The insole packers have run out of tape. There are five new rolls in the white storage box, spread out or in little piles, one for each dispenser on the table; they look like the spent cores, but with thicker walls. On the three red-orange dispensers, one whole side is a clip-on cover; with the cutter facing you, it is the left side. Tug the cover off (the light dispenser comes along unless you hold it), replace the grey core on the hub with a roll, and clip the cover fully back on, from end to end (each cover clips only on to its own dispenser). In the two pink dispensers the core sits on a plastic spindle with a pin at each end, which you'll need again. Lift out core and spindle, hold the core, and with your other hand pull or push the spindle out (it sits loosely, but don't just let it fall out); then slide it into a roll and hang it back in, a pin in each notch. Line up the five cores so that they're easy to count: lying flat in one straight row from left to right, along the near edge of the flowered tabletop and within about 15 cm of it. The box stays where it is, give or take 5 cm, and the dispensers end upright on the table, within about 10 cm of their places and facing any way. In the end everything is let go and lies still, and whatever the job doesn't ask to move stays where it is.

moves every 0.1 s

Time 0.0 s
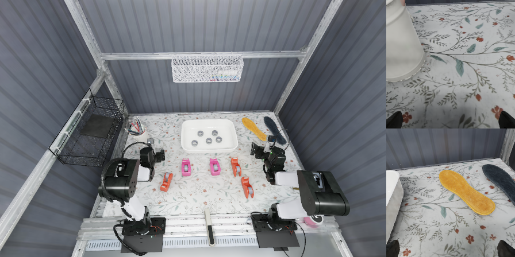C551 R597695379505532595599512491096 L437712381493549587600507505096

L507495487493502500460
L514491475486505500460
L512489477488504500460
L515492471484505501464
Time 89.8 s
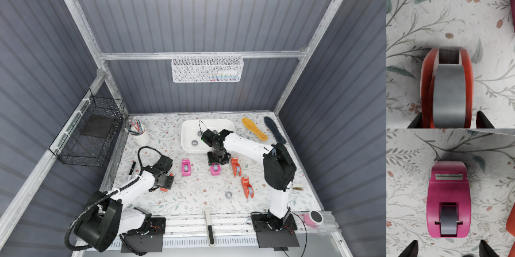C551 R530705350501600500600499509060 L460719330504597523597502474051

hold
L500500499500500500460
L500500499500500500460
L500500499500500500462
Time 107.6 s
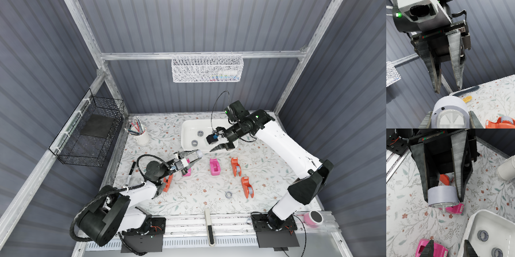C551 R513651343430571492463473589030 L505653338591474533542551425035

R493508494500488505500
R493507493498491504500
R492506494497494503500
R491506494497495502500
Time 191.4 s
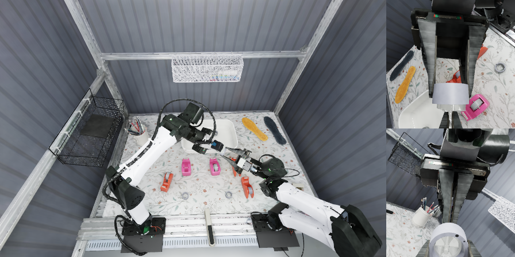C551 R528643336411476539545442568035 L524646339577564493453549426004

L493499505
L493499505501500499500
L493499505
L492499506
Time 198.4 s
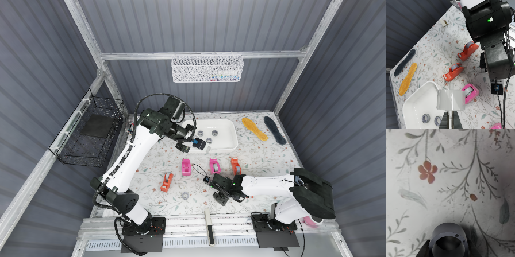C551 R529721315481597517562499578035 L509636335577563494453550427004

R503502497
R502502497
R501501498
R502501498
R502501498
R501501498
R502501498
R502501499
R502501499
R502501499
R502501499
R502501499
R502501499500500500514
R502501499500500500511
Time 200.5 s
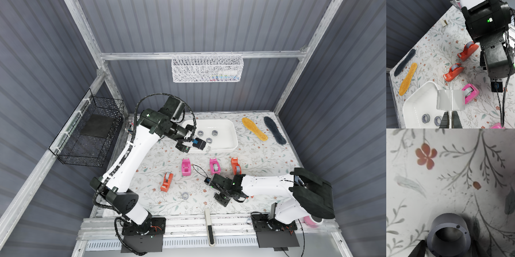C551 R531721313485598513562499579046 L509636335577563494453550427004

R493459506503501503500
R494450521504504504500
R499445535504508503500
R503451544504509503500
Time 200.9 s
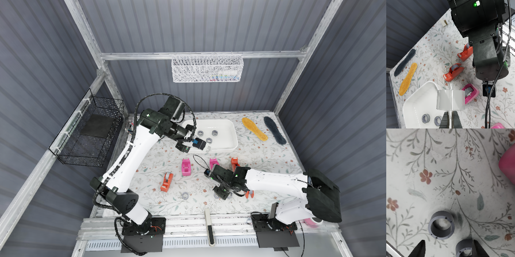C551 R529708320482597516567500575046 L509636335577563494453550427004

R504460544504507502500
R505470539503505501500
R502480526
R500484529502501500500
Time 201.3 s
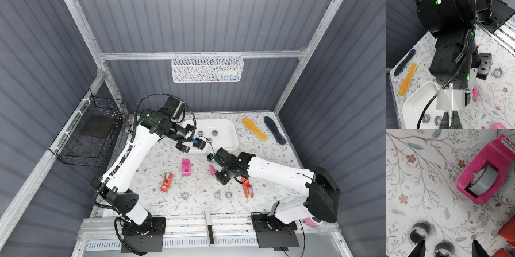C551 R531700332482596521573499568046 L509636335577563494453550427004

R499486533502502500500
R498484542503503501500
R497485534503503502500
R497486534503502503500
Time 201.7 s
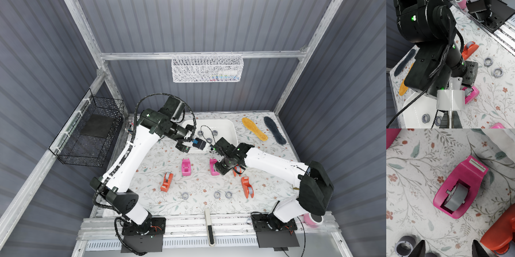C551 R533697343484596523577498564046 L509636335577563494453550427004

R498487536503502502500
R497486544503503503500
R497488536503502503500
R497489535503502503500
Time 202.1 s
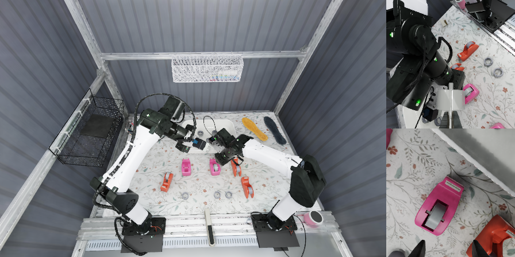C551 R534695355484596525580498560046 L509636335577563494453550427004

R496490537503502502500
R495489545503503503500
R497490536503503503500
R499492535503503502500
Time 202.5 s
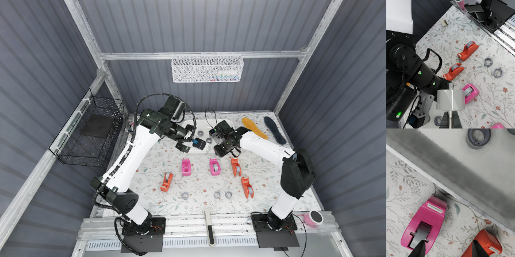C551 R534695366484595527583498555046 L509636335577563494453550427004

R498492537503503502500
R495492546504503503500
R496493536503502503500
R499495536503503502500
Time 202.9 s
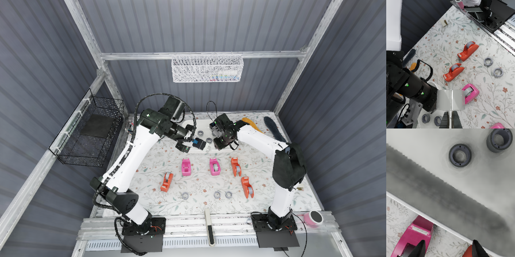C551 R535694377484594529586498551046 L509636335577563494453550427004

R498495538503503502500
R497495547504504503500
R497496536503502502500
R500499536502503502500
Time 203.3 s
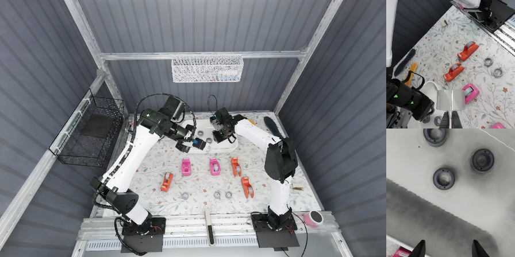C551 R535695389485594531588499547046 L509636335577563494453550427004

R500499537502503502500
R499501545503504502500
R499501534502502502500
R500506532502503502500
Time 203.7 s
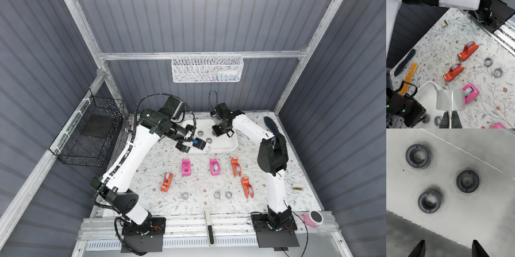C551 R535697401485593534590499543046 L509636335577563494453550427004

R500509534502503502500
R498511540503504502500
R498517538502504502500
R500519530501503501500
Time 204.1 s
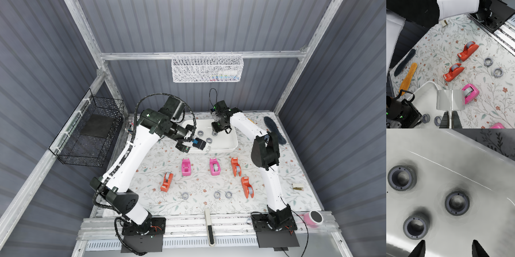C551 R535702411485592535592499540046 L509636335577563494453550427004

R500516523501503501500
R499512519502503502500
R498507517503502502500
R498503515503502502500
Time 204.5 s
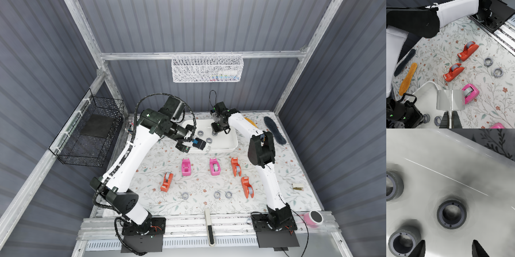C551 R536708415487593534592499538046 L509636335577563494453550427004

R497502515504502502500
R497502513504501502500
R497504511504501502500
R497506511504501502500
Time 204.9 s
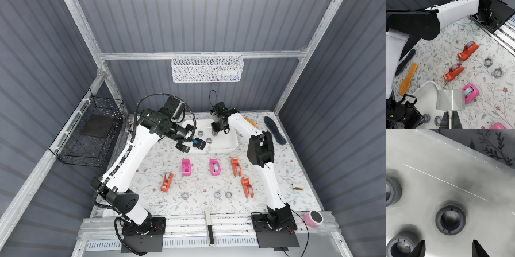C551 R536709416486593535593499538046 L509636335577563494453550427004

R498510509503501502500
R499511508
R499508508
R498505508
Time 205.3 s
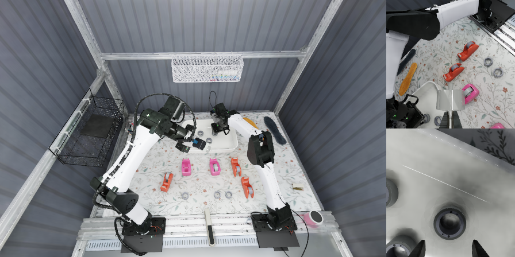C551 R536711417486592536593499538046 L509636335577563494453550427004

R498504507
R498504506
R498504506
R498503506
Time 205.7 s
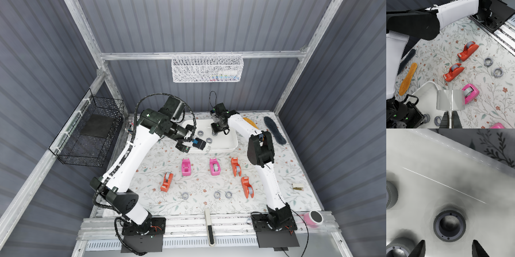C551 R536711417486592536593500537046 L509636335577563494453550427004

R499503506
R499502504
R499500503
R499498502
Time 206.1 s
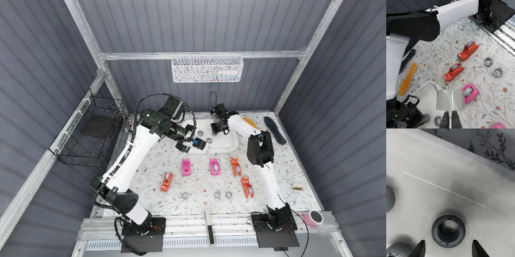C551 R536712418485592537593500537046 L509636335577563494453550427004

R499497501
R499498501
R499498501
R499498501
R500498501
R500498501
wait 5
R500505500500500500509
R500511501500500500509
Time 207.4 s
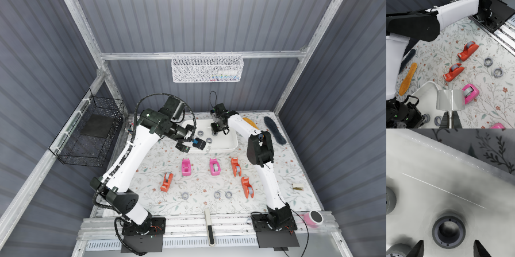C551 R535712419485591538593500537051 L509636335577563494453550427004

R500516501500500500505
R501521499
R502521497
R502520497
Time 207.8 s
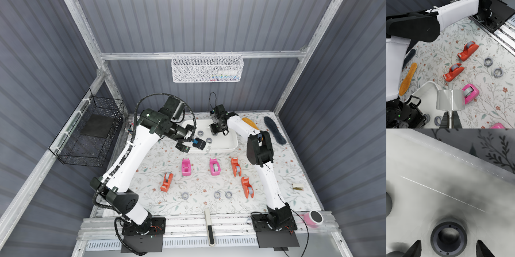C551 R535714419485591539593500537054 L509636335577563494453550427004

R501517497
R501517497
R502517496
R502517496
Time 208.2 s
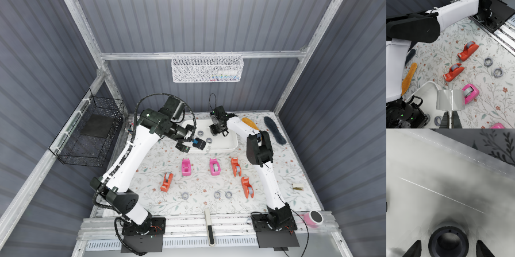C551 R535717420484591539593500537054 L509636335577563494453550427004

R502517496
R502515496
R502513496
R502511496
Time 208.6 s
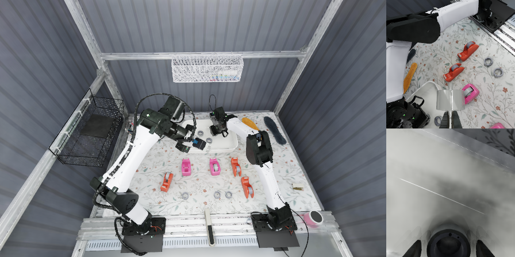C551 R535719420484591539593500537054 L509636335577563494453550427004

R502510496
R502510495
R502509495
R502506497
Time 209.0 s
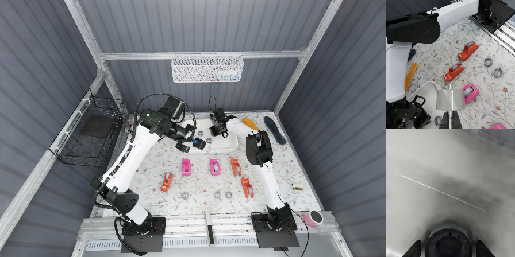C551 R535721419485591538593500537054 L509636335577563494453550427004

R501502499
hold
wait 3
R499499500500500500495
R500499500500500500495
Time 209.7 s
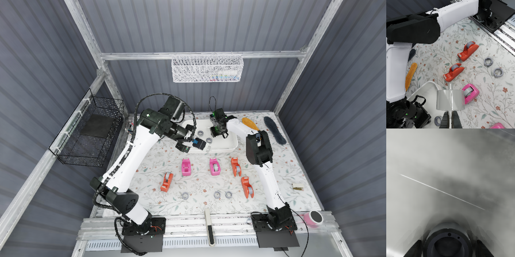C551 R536722419485591538593500537051 L509636335577563494453550427004

R499499500500500500494
R500499500500500500494
R500499500500500500494
R499499500500500500494
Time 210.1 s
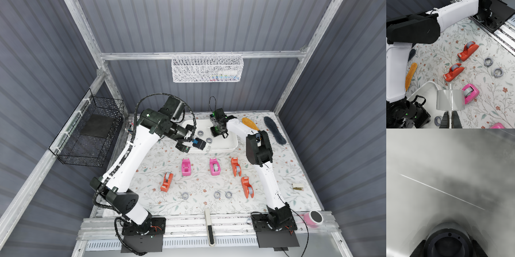C551 R536722419485591538593500537043 L509636335577563494453550427004

R499499500500500500494
R500499500500500500494
R500499500500500500495
R500499500500500500507
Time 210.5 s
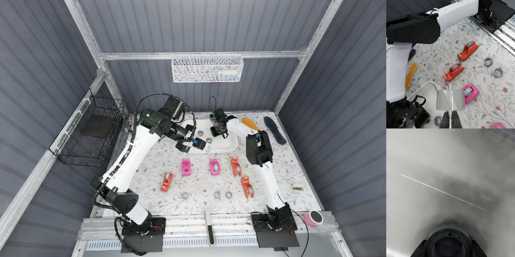C551 R536722419485591538593500537042 L509636335577563494453550427004

hold
hold
R500492500 L505506507497503496500
R499486500 L509513513494506492500
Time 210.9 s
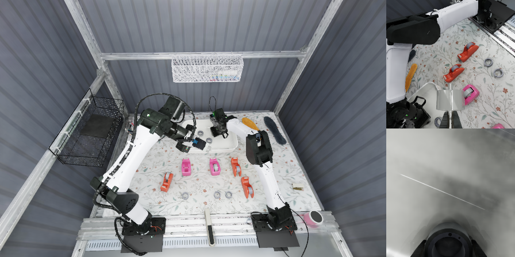C551 R536721419485592537593500537042 L510636336578562492453550427004

R499480499 L514520519492509488500
R498475499501499500500 L517524522490510486500
R499466493508495502500 L522523519491511484500
R501456487514491505500 L524519516492512483500
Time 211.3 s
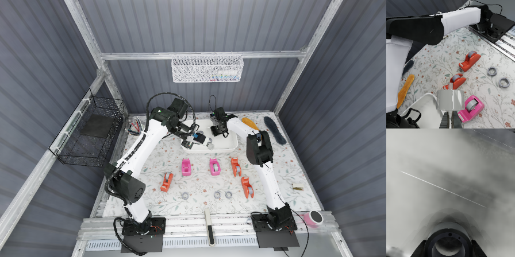C551 R537720416485592536593500538042 L515644342583552479452547426004

R501454489515492505500 L518511509495509486500
R495436498523490509500 L513505504497506490500
R491430503529488512500 L509500499498503493500
R495435490529486512500 L508499496499502495500
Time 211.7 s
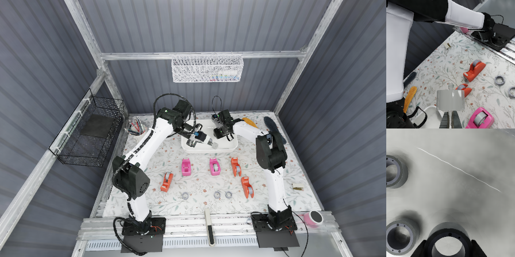C551 R537710409477586545588500547042 L519646345586543474453550427004

R495435486530485512500 L507501494498501497500
R494443497526489510500 L505501494
R493443496527489510500 L503499494
R494444491528488510500 L501497494
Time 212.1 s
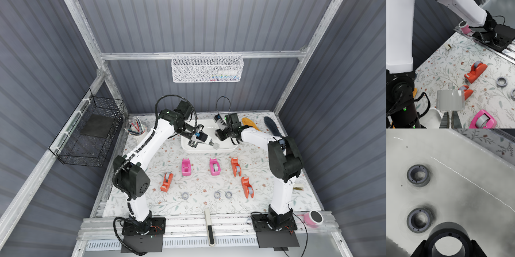C551 R537700403465574557583497556042 L521647345587542473453550427004

R497454488522490508500 L500497494
R497448486524489509500 L500497494
R496442486527488511500 L499497494
R497452484523489509500 L499496494
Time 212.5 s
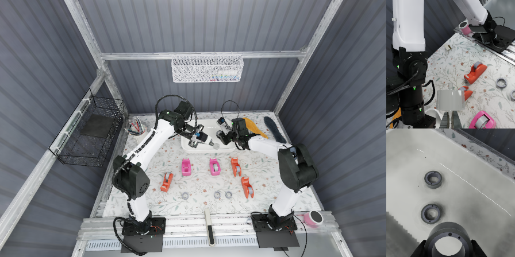C551 R538693396454563563577493563042 L521647345587542473453549426004

R497449481524489509500 L499496495
R496446480527488510500 L500497497
R497454480523490509500
R498451478524489509500
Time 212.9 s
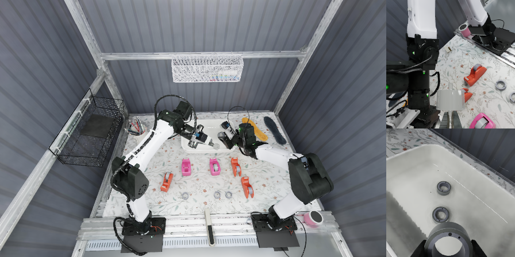C551 R538685388444550567572488568042 L521646343587541473454549426004

R497447476526488510500
R498454477523489509500
R498452473524489509500
R498450471525488509500
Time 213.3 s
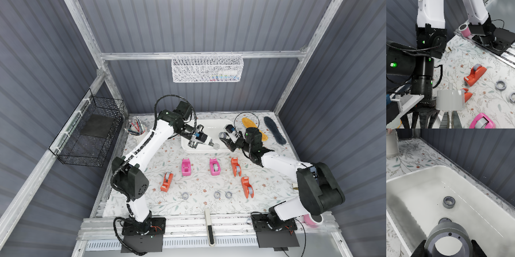C551 R538677381435535568566482573042 L521646343587541473454549426004

R499456472523489508500
R500454469524489508500
R500453466525488509500
R500459468522490508500
